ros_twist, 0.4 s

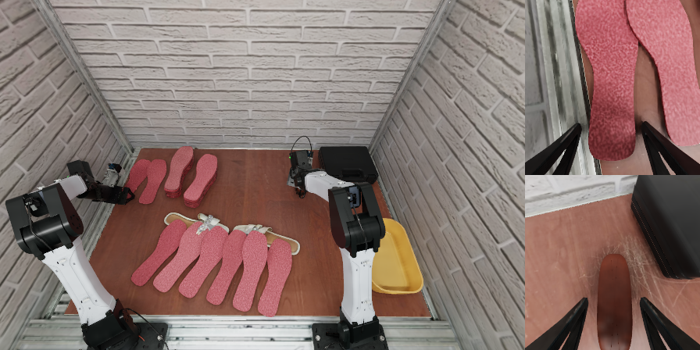R 535 -232 46, 60 -19 -77, -29 -96 1, 70. L 475 508 13, 48 -10 -87, -18 -98 2, 78. Camera -52 -57 802, 63 -1 -78, 0 -100 1

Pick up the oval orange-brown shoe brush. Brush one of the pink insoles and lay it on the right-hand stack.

right_twist: {linear: {x: 0.000, y: -0.001, z: 0.001}, angular: {x: 0.00, y: 0.00, z: 0.00}}
right_gripper: {position: 0.070}
left_twist: {linear: {x: 0.002, y: 0.000, z: 0.000}, angular: {x: 0.00, y: 0.00, z: 0.00}}
left_gripper: {position: 0.077}
